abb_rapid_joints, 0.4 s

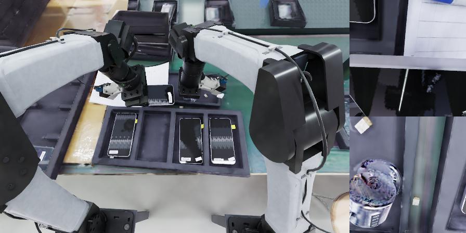R joints 28 125 105 -62 -2 118, 398 -12 72, 9 9 -99, -100 0 -9, 0. L joints -9 103 77 -48 12 -109, 381 129 101, 22 -25 -94, 97 17 19, 76. Camera 50 2 551, 48 4 -88, 4 -100 -3
T_ROB_R: MoveAbsJ [28.0,125.2,104.7,-62.2,-1.9,117.6], vmax, fine, tool0;
T_ROB_R: g_MoveTo 0.0;
T_ROB_L: MoveAbsJ [-9.3,103.3,77.3,-48.4,12.2,-109.3], vmax, fine, tool0;
T_ROB_L: g_MoveTo 76.4;

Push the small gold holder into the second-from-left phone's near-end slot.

T_ROB_R: MoveAbsJ [28.3,125.3,104.7,-62.3,-4.8,117.7], vmax, fine, tool0;
T_ROB_L: g_MoveTo 59.7;
